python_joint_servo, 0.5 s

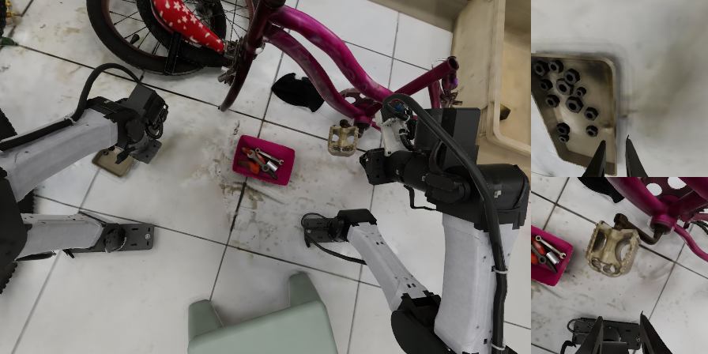R joints 3 47 68 -85 2 -6, 152 -306 244, 44 -1 -90, 14 -99 8, 31. L joints -24 88 47 -49 -14 6, 235 251 42, 12 22 -97, -48 -84 -25, 16. Camera 3 0 721, 22 -14 -97, -3 -99 13
right.servo_j([0.053, 0.820, 1.179, -1.485, 0.034, -0.112])
right.gripper.move(0.031)
left.servo_j([-0.425, 1.529, 0.822, -0.850, -0.252, 0.103])
left.gripper.move(0.016)

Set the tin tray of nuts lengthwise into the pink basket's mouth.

right.servo_j([0.045, 0.810, 1.184, -1.494, 0.015, -0.123])
left.servo_j([-0.403, 1.565, 0.782, -0.776, -0.252, 0.128])
